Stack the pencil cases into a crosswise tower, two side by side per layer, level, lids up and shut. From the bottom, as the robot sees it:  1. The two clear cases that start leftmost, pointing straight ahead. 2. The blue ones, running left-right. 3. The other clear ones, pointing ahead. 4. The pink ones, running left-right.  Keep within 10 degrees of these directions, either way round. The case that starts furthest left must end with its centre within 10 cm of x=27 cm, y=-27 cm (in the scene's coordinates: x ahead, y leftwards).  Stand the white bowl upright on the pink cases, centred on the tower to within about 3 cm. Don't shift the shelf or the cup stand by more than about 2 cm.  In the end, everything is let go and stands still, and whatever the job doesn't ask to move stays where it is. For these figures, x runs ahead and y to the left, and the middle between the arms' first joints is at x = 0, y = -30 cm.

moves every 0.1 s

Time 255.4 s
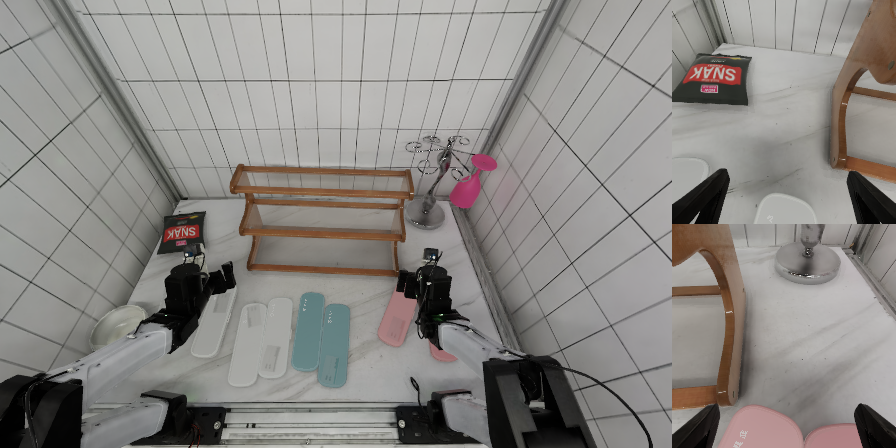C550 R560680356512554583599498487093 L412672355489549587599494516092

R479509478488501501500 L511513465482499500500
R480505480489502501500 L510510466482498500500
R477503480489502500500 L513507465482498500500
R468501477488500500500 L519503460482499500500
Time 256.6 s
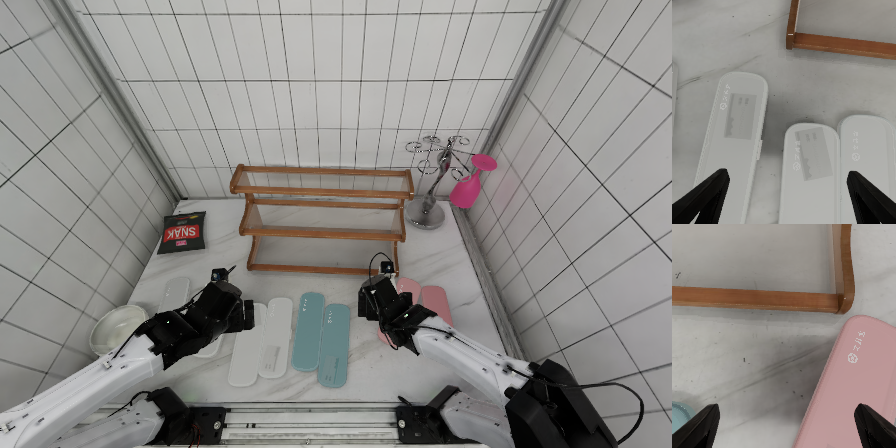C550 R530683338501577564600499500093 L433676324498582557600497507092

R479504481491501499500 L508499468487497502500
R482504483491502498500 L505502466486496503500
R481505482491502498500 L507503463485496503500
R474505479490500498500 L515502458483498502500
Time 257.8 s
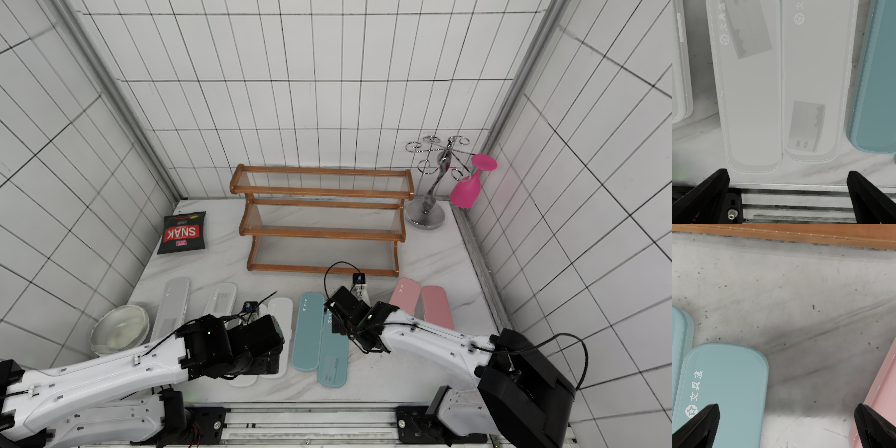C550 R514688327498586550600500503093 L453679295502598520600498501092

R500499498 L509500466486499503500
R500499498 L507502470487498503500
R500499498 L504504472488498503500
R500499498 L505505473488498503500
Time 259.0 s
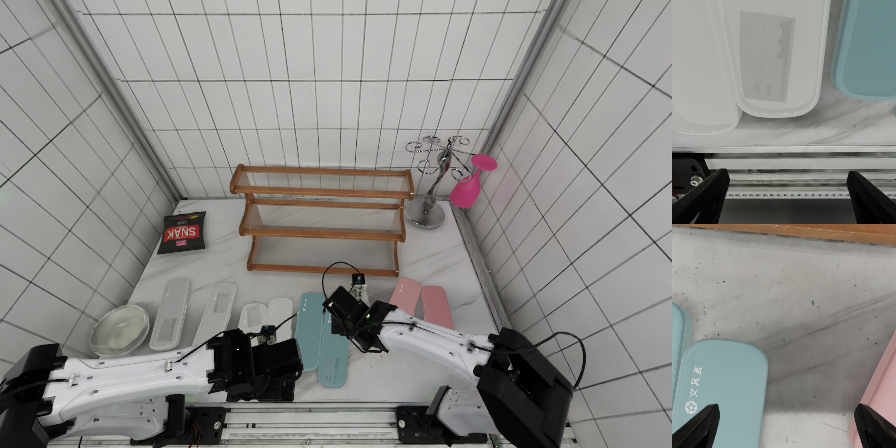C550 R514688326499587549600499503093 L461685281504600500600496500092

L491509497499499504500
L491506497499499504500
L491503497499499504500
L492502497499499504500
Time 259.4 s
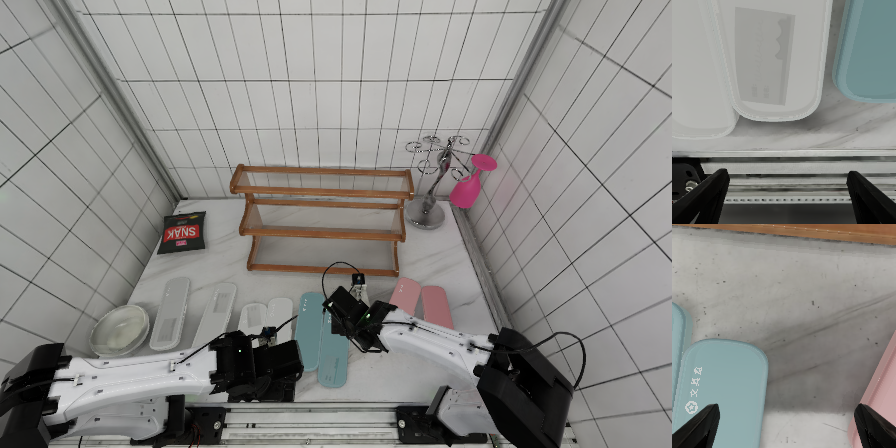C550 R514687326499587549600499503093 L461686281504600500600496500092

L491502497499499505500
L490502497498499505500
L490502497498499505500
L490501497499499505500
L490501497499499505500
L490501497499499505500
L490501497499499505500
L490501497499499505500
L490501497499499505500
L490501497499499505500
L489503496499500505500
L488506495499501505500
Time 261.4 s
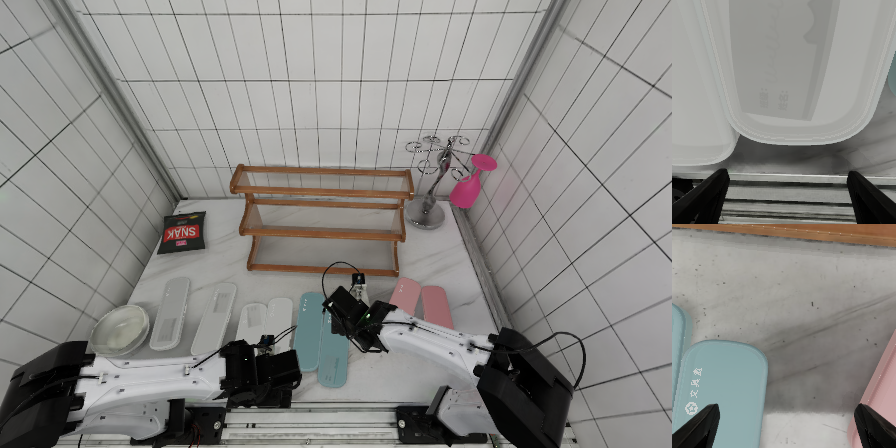C550 R514687327500587549600499502093 L458696279500600498600500499092

L500507508
L500504515
L499503523
L500502528
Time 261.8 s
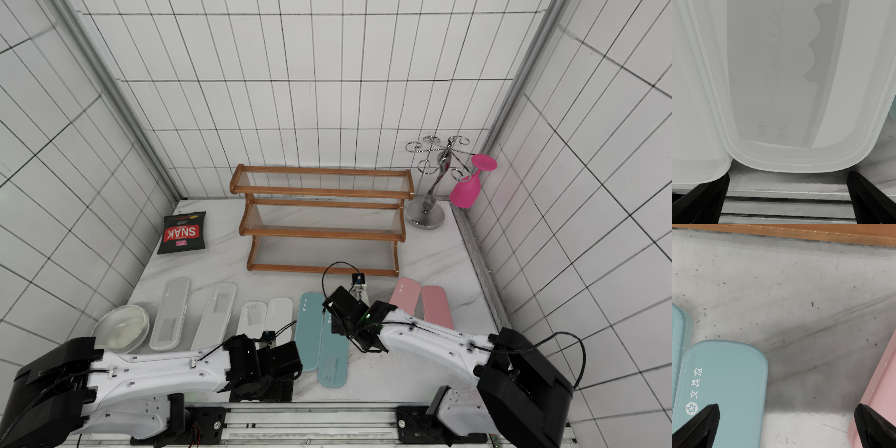C550 R514687327500587549600499502093 L458697283500600498600500501092

L501501530
L501501530501504501500
L500501524502504501500
L500501521502504501500
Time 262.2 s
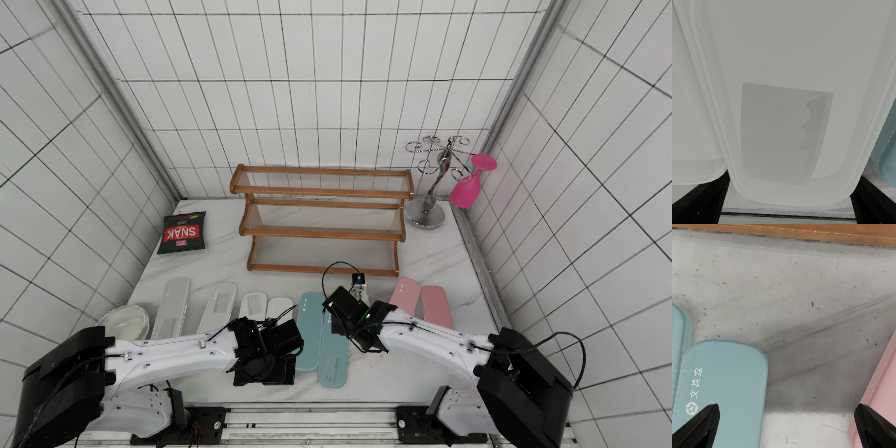C550 R514687327500587549600499502093 L458697290500600497600500502092

L500502519502504500500
L500502519502504500500
L500502518502503501500
L501502514503503501500
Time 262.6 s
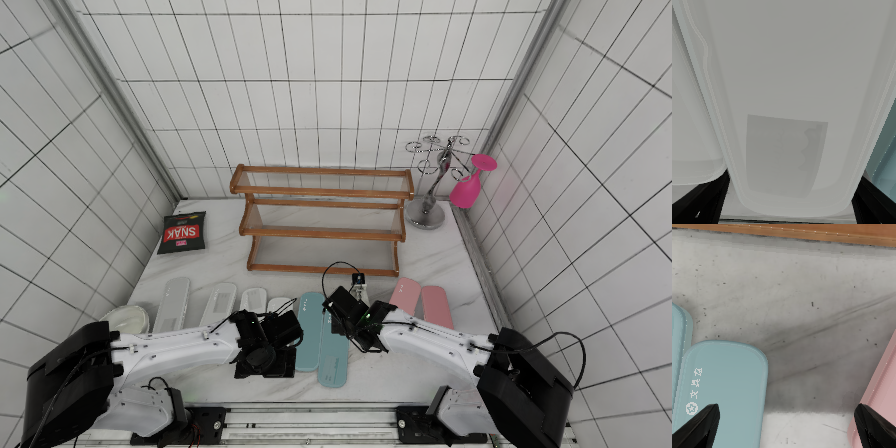C550 R514687327500587549600499502093 L458697294500600496600500501092

L501502514503503501500
L500502515503503500500
L500502517503502500500
L501502517503502500500
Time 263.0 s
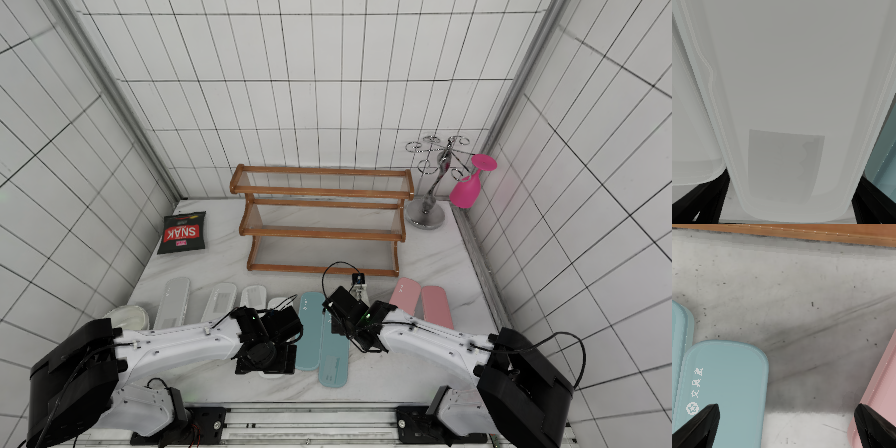C550 R514687327500587549600499502093 L458697296501600497600499500092

L501502513502502501500
L501502511502502501500
L501502509502502500500
L501502508502502500500
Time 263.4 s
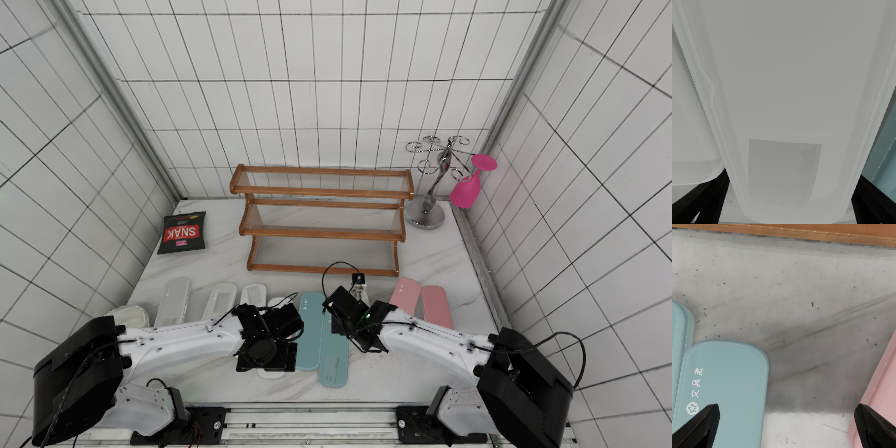C550 R514687327500587549600499502093 L458697297500600496600500499092

L500502508502502500500
L500502508
L501502508
L500502507
L501502507
L501502507
L501502507
L500502507
L500502507
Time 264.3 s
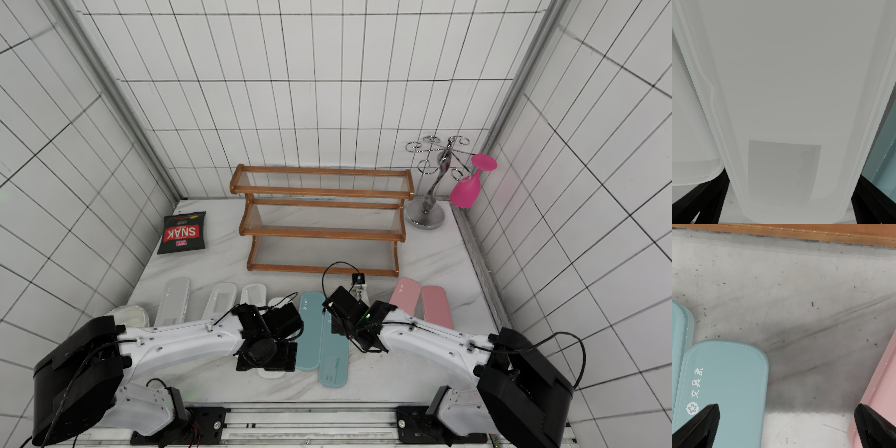C550 R514687327500587549600499502093 L458697297500600497600499499092

L500502507
L500502506
L500503506
L500502506
L500502506
L500502506
L500502506
L500502506
L500502506
L500502506
L500502506
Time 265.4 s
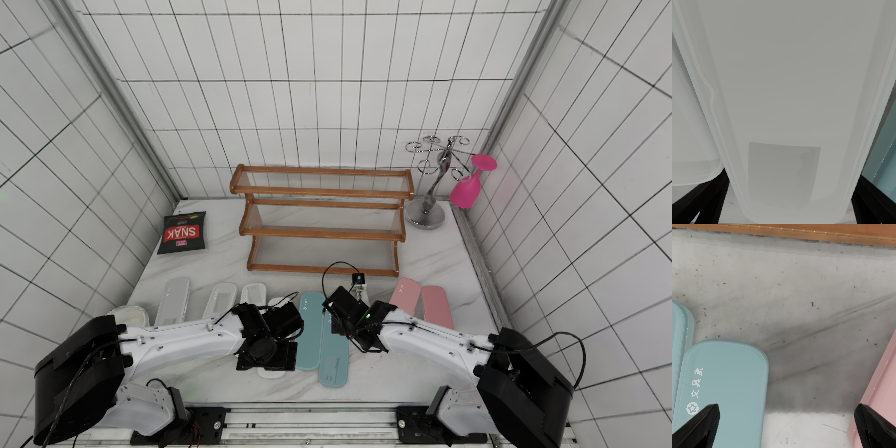C550 R514687327500587549600499502093 L458697298500600496600500498092

L500502505
L500502504
L499502504
L499502504
L499502504
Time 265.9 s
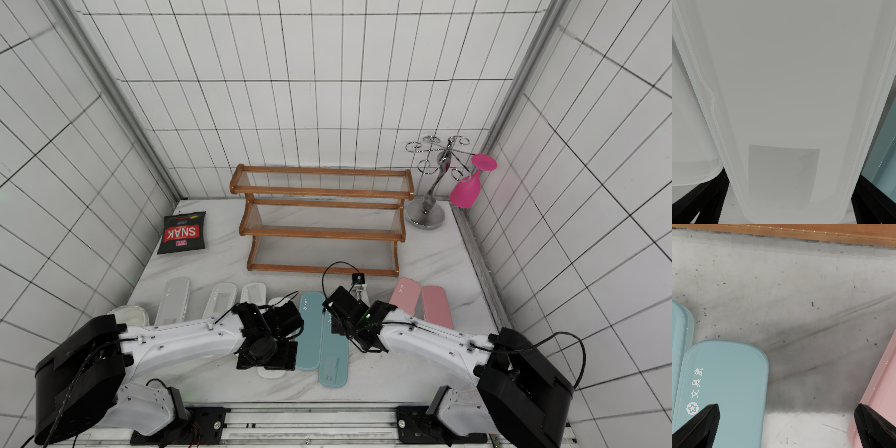C550 R514687327500587549600499502093 L458697298500600497600500498092

L500502503
L500502503
L499502502
L499502502
L500502502
L500502502
L499502502
L499502502
L499502502
L499502502
R504497500 L500506502
R508494500502500500500 L500510502
R521492500507502500500 L500510502501500501460
R533491500511503500500 L499510502501500501460
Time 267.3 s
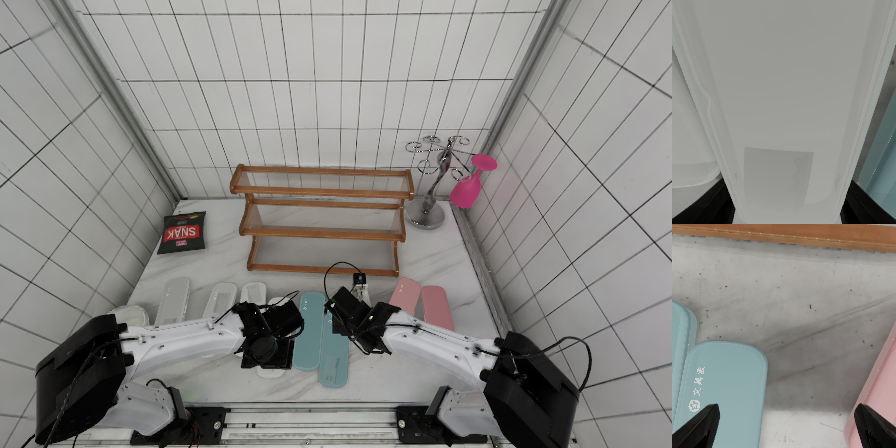C550 R516686326499585552600500503093 L458697299500600498600499498072

R536495500511503499500 L499498500501499501460
R531499503510503499500 L498487500501499501460
R518501504507502499500 L498472500500499501460
R511501503504501499500 L499458500501499501460
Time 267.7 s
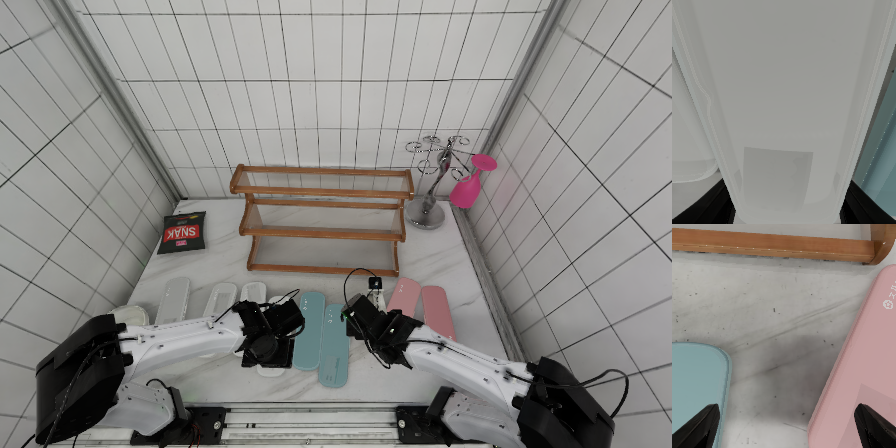C550 R524685326500581559600499501093 L459695300500600499600500498072

R506500503 L498455499
R505500502 L486464496
R506500501 L474476493498499502490
R506501501 L460483494497500503490
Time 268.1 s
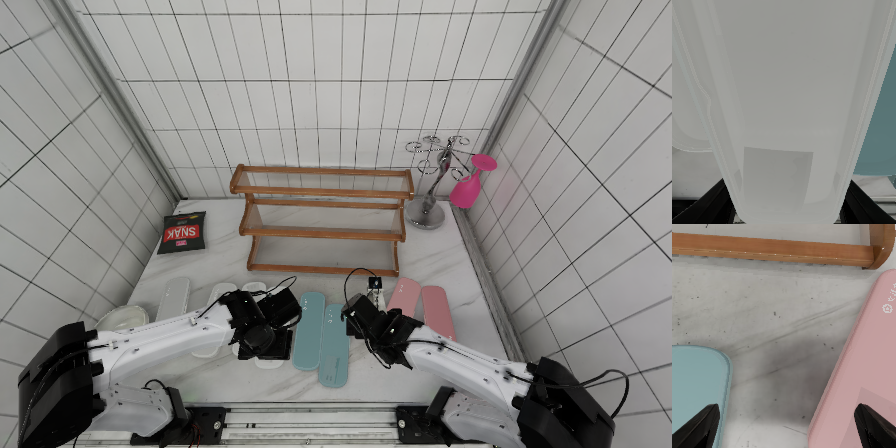C550 R524685327500580560600500501093 L457686302502600501600498499072

R506501501 L453487495498500502490
R506501501 L454490493497501503490
R506501500 L455492496497503503490
R506501500 L455492500497504502490
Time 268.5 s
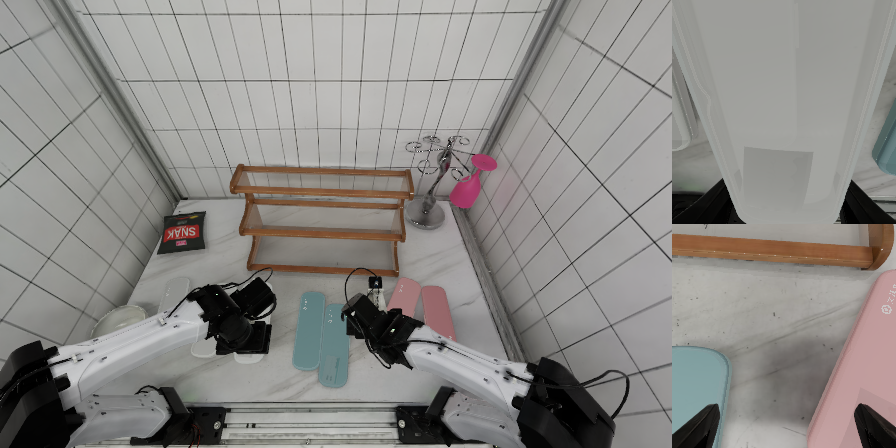C550 R524685327500580560600499501093 L444684305501600501600499502072

R505501500 L452493502498503502490
R505501500 L463493497498504501490
R505501500 L467494500498506501490
R505501500 L467495505497506501490
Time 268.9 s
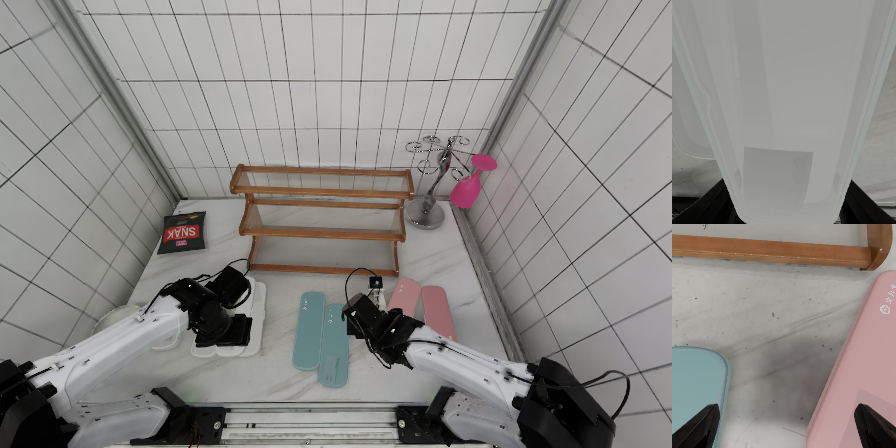C550 R524685327500580560600499501093 L432683309501600501600499503072

R504501499 L462495511497504500490
R504501499 L472495507498505500490
R503500500 L477494512498506500490
R503500500 L479492520499506499490
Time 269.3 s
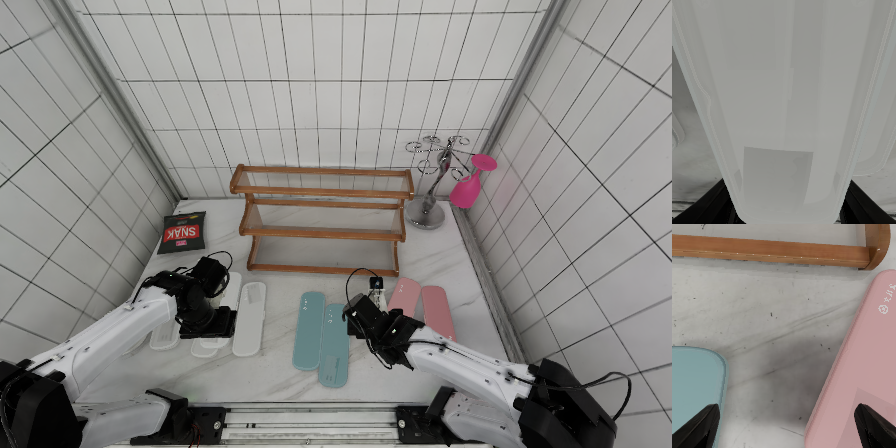C550 R525685327500580560600499500093 L421684313499600499600501503072

R503501500 L475491528500504499490
R502501500 L482491522501504498490
R502500500 L487492526501505498490
R502501500 L488492531501505498490
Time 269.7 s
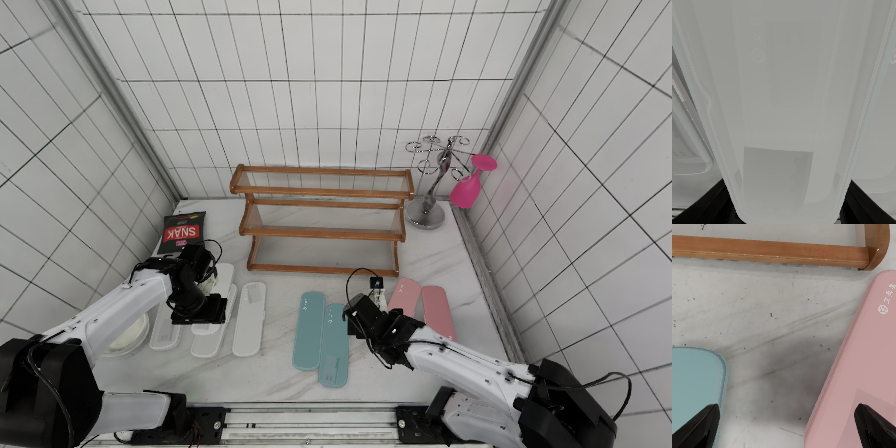C550 R525685327500580560600499500093 L413684322499600497600501502072

R502501499 L486493539501503498490
R502500500 L490492530502502498490
R503501500 L494492531503502498490
R502501499 L496492534502502499490
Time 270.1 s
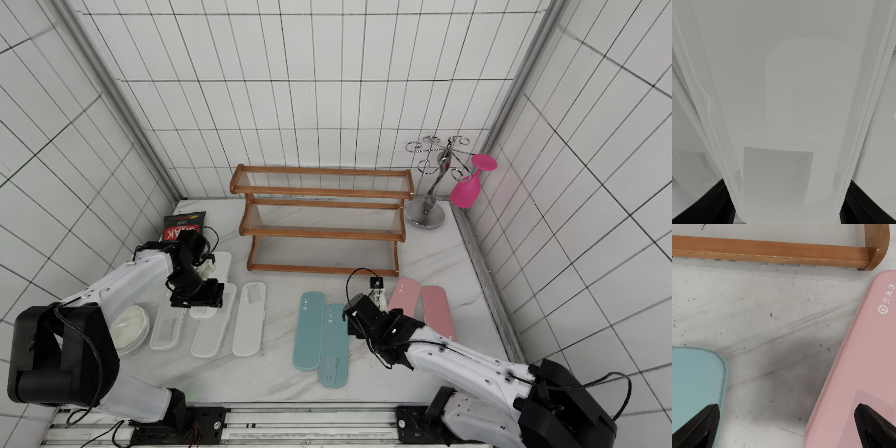C550 R525685327500580560600499500093 L409684333499600498600501501072

R502501499 L495492542
R502501499 L496493532
R502501499 L497493530
R502501499 L499492531
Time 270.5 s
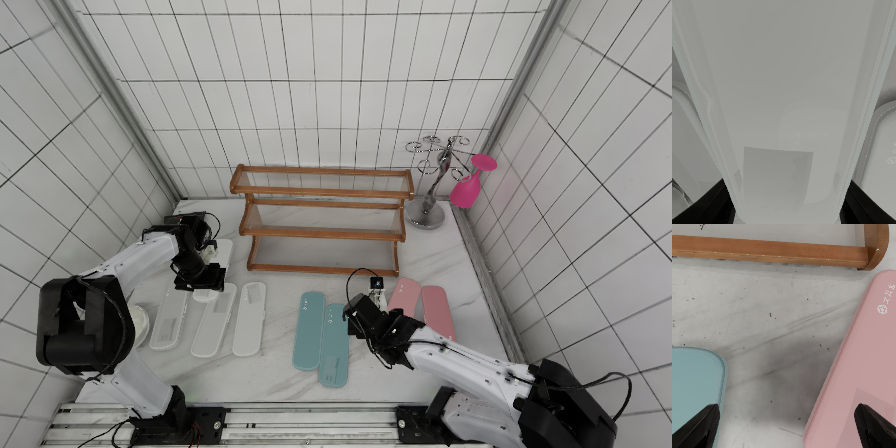C550 R525685327501580560600499500093 L406685346499600499600501500072

L500493540
L501493528
L503493525
L504493526498499498490
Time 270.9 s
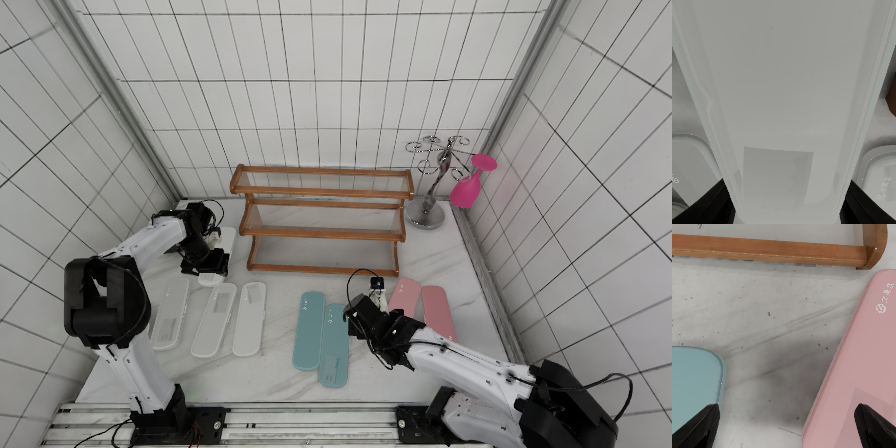C550 R525685327501580560600499500093 L406685359499600500600501499072

L505494535
L505495525
L507497519497499498490
L508497515496499498490
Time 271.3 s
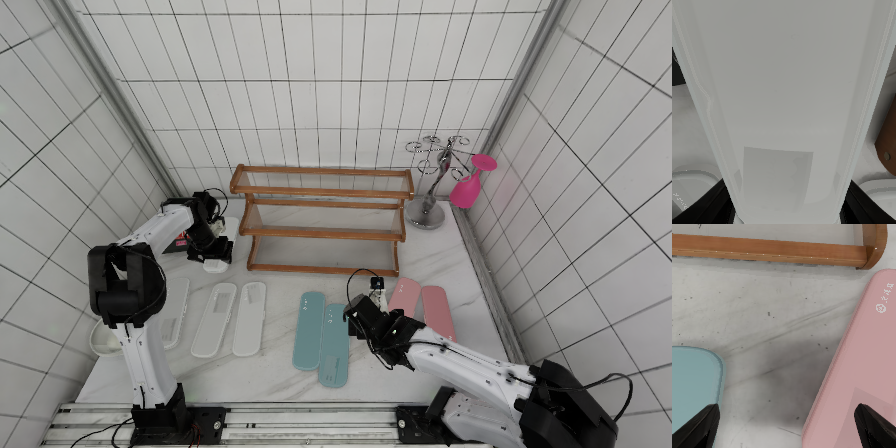C550 R525685327501580560600499500093 L405687370499600501600501499072

L509497518497499498490
L509498514497499498490
L509497507497499498490
L509498501497499498490
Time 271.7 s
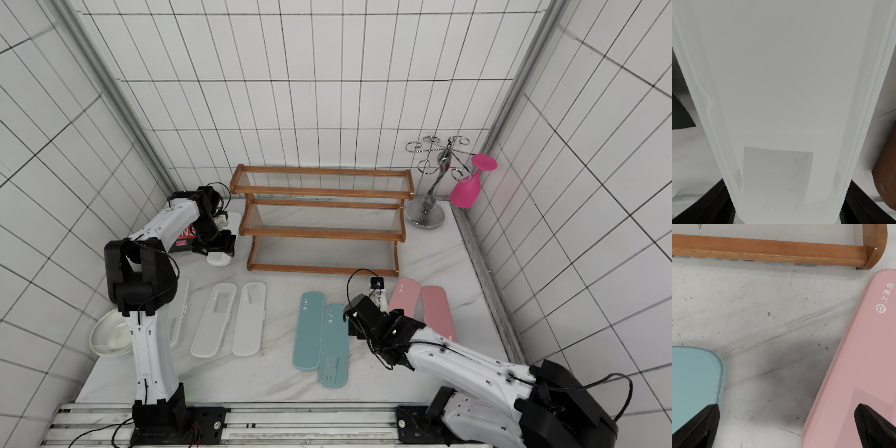C550 R525685327501580560600499500093 L405689377499600501600501499072

L509499496498499498490
L509501494498499498490
L509503494498499498490
L509505495
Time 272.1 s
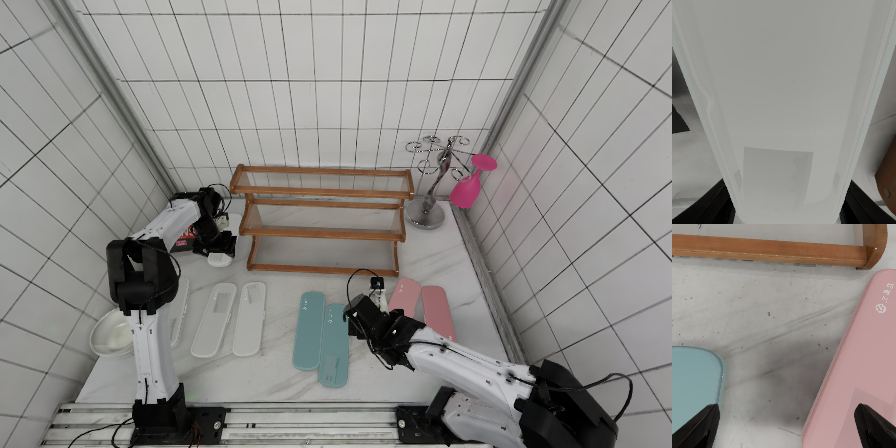C550 R525685327501580560600499500093 L405690377499600500600501499072

L509506496
L509504497
L509502496
L509500496
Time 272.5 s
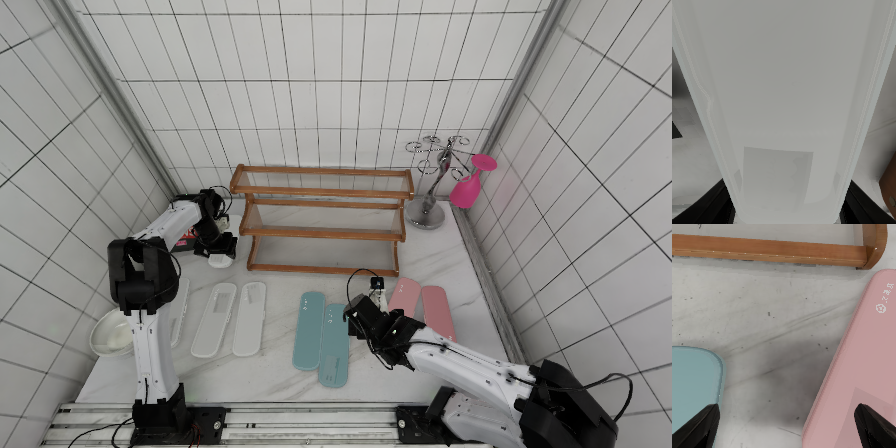C550 R525685327501580560600499500093 L405692377499600500600501499072

L509499496
L509499496
L509499496
L509498495
L509498495
L509498495
L509498495
L509498495
L509498495
L509498495
L509498495
L508498495
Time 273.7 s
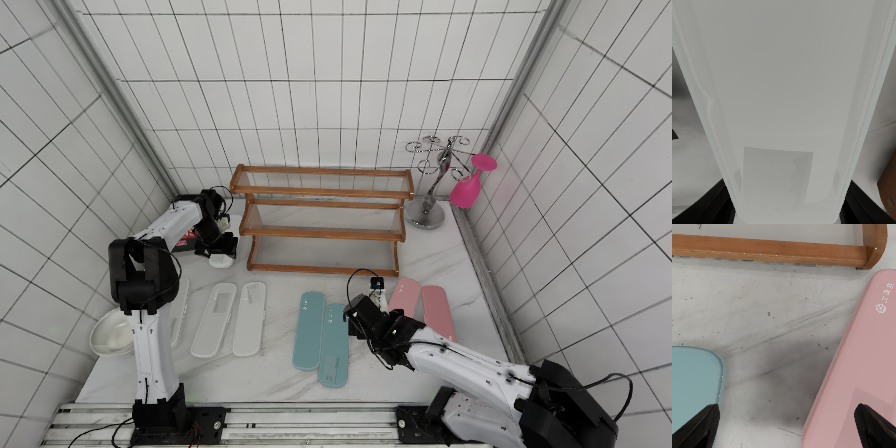C550 R525685327501580560600499500093 L406692377499600500600501499072

L506498495
L503498496
L501498497
L501497498
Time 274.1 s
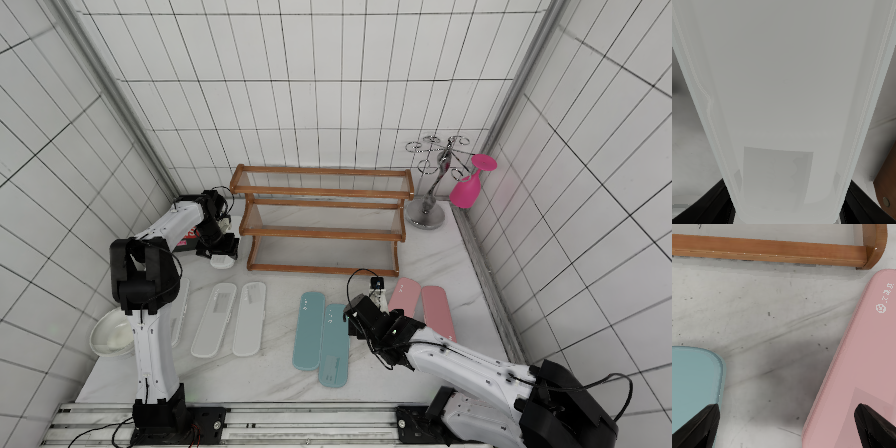C550 R525685327501580560600499500093 L407692376499600499600501500072

L501497498
R493497501 L502503498
R487494501 L502508497
R472491502 L502512498
R460489503500499500500 L502513502
R463492502 L502509506
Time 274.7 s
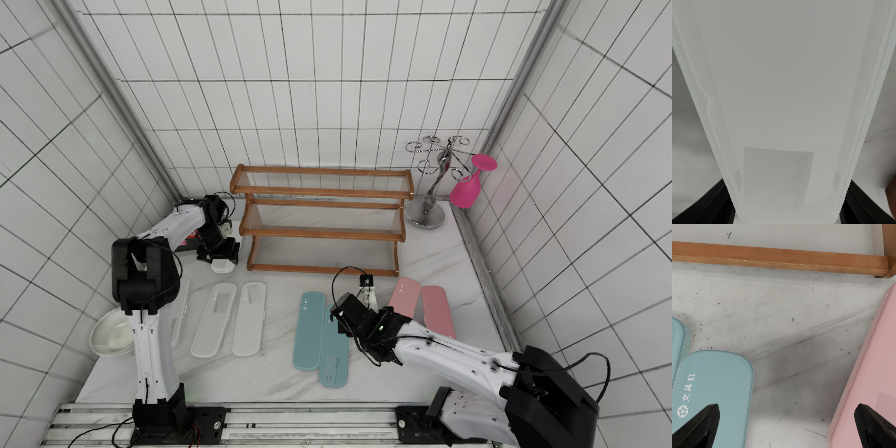C550 R516683328499579561600500502093 L407696374499600497600501500072

R465494501 L502508506
R465495500 L502507505
R459494501500500499500 L502508504
R457494501 L501507504
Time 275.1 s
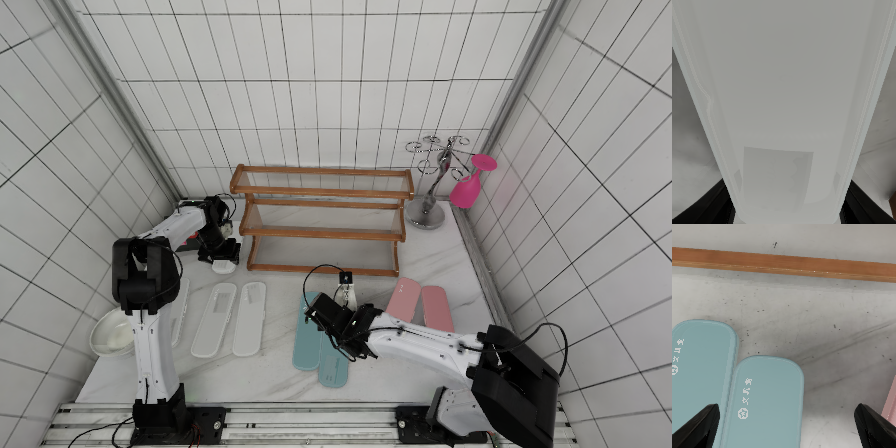C550 R504681329498579561600500503093 L407697375499600498600501500072

R459495501 L501507503
R459497500 L501508503
R459498500499500498500 L502508503501500499516
R459499499 L501508502501500499516
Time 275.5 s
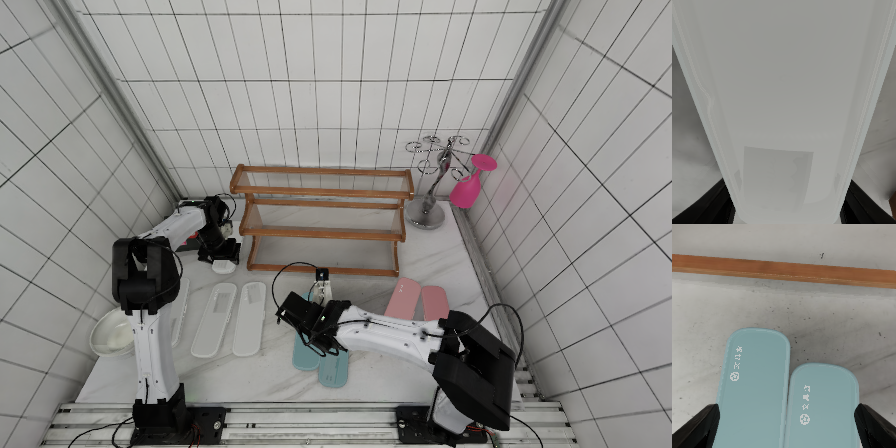C550 R489680330497579561600502504093 L407697375499600499600501500079

R460499499499500497500 L501508502500500499514
R459500498499500497500 L501502500
R459501498499500496500 L501495500
R460502498499500496500 L501489500
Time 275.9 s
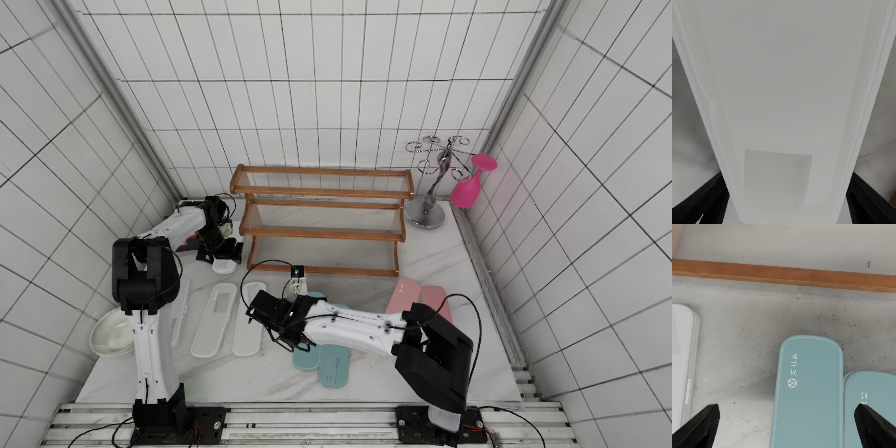C550 R474678331495579562600503505093 L407697375500600499600500500086

R461503498499500496500 L501479500
R462504497499499495500 L501471501
R462505497499499495500 L501467500
R462506496499499495500 L500472495
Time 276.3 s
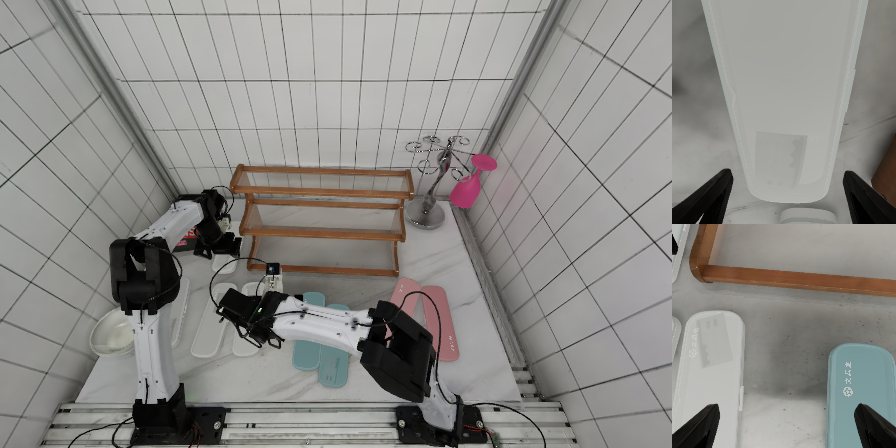C550 R459677332494578562600503506093 L407691377500600499600500500086

R462507496499499494500 L498478489
R463508496499499494500 L497481486
R465514496498499494500 L492476476
R467520495498499493500 L488470468
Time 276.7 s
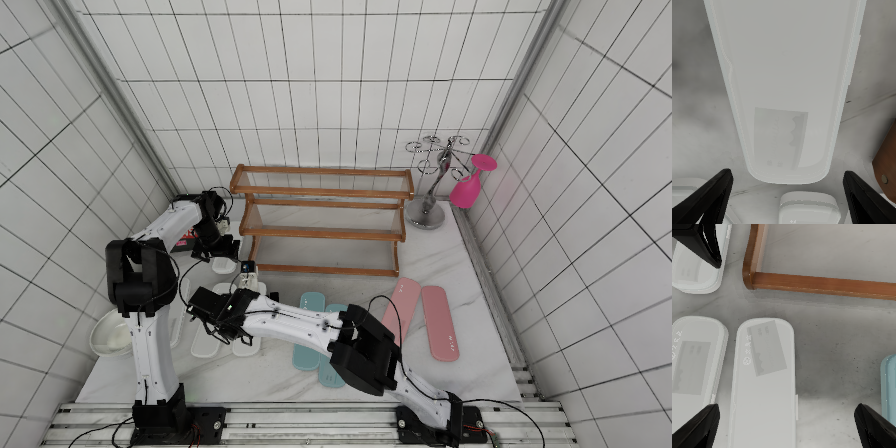C550 R443677333491578562600505507093 L407690370500600494600500500086

R478521494498500493500 L488471473504501499500
R492525492498500492500 L484471475506502499500
R504527491498500492500 L484476473506503500500
R506525493499500494500 L484479469504503500500
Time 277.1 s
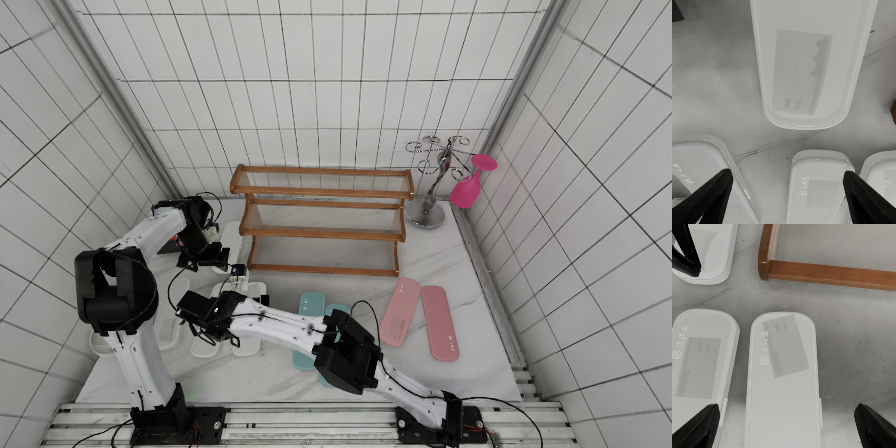C550 R439682333494579561600502507093 L403684359500600494600500501086

R504522494500500495500 L483477469505503500500
R502517495500500496500 L481477469506503500500
R498509496 L482479468505504500500
R499509496 L482481467505504500500
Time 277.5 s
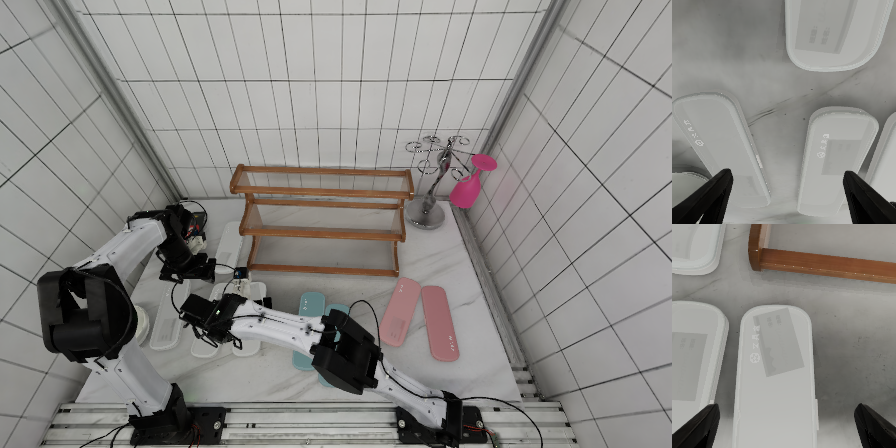C550 R440685333496579561600500507093 L398680347500600495600500501086

R499509495 L482482466504504500500
R499509495 L483484466504504500500
R499509495 L484485469504504500500
R499509495 L487488472503504500500
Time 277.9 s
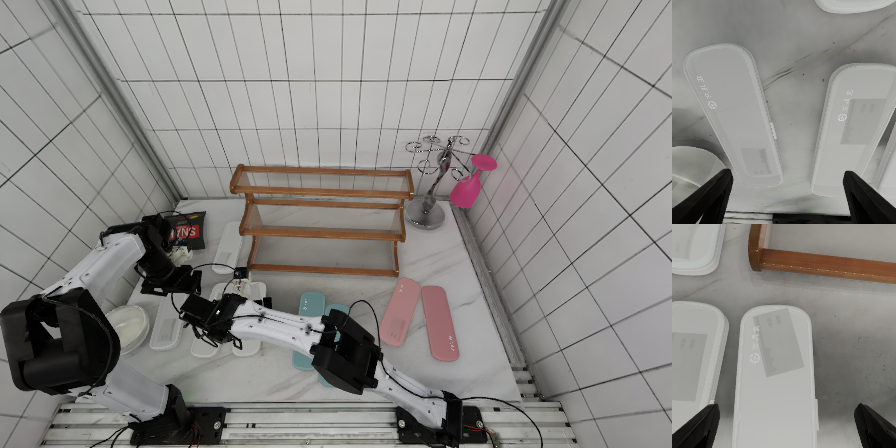C550 R440685333496579561600500507093 L393676336500600497600500500086

R499509495 L489490476503504500500
R499509496 L491491480502504500500
R500507497 L493492483502504500500
R500503500 L495492489502504500500
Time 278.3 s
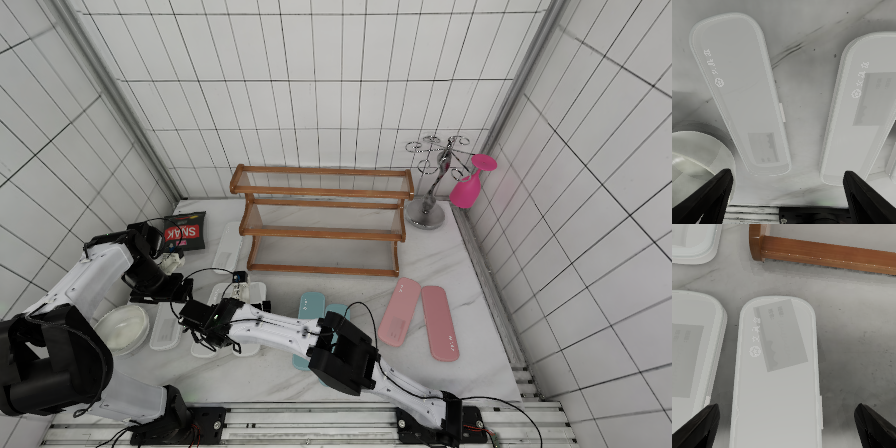C550 R439687331497579561600498507093 L390675330500600498600500498086

L496494489501503500500
R500498501 L496495490
L496495488
L495495488
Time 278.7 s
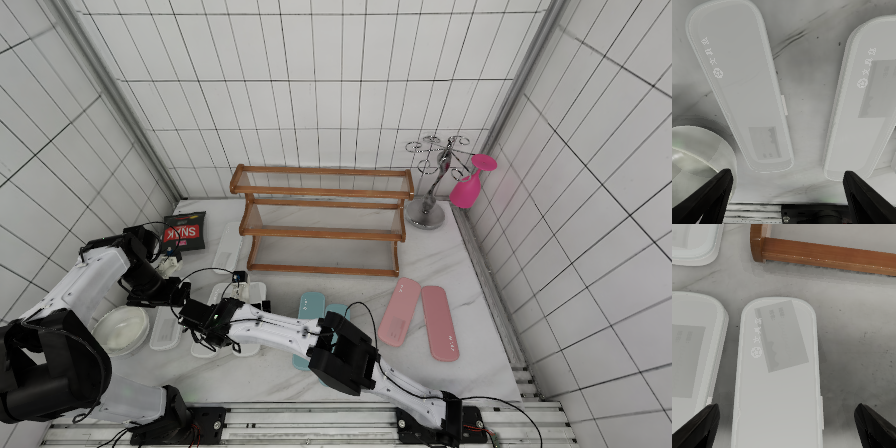C550 R439687331497579561600499507093 L389676327500600497600500498086

L495494488502502500500
L496495490502502500500
L497494493502502500500
L498494496502502500500
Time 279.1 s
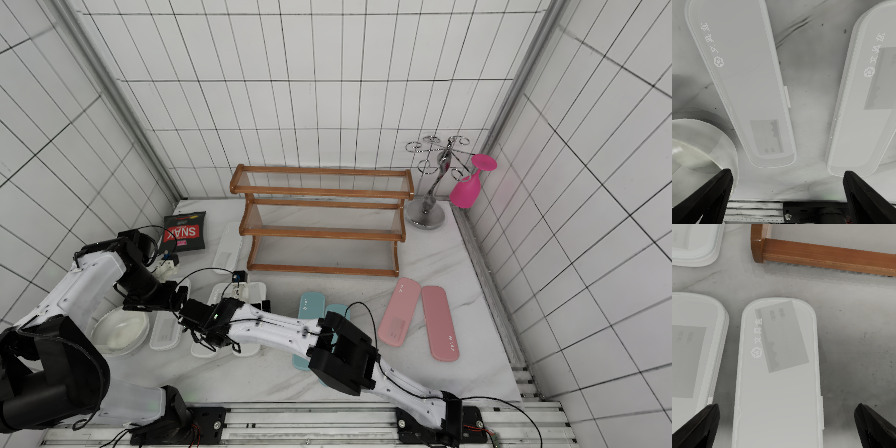C550 R439687332496579561600499507093 L388676325500600497600500497086

L499494498
L499494498
L499494498
L499494498
L499494498
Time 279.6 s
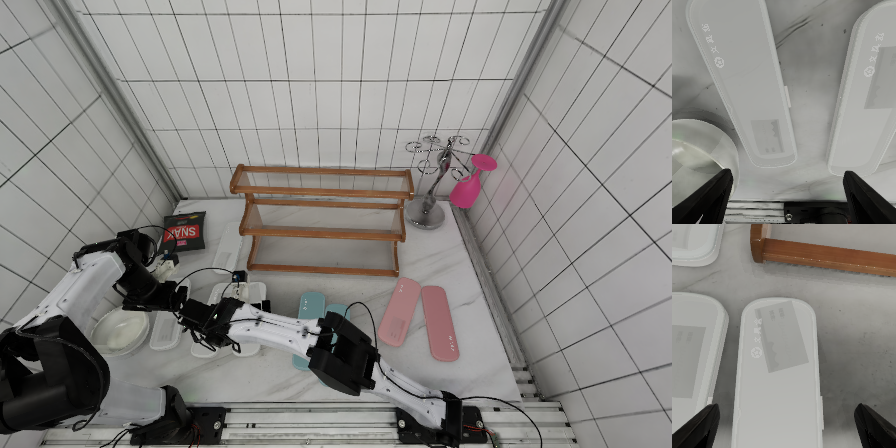C550 R439687331497579561600499507093 L388675325500600498600500497086

L499495498
L500497498
L501499498
hold
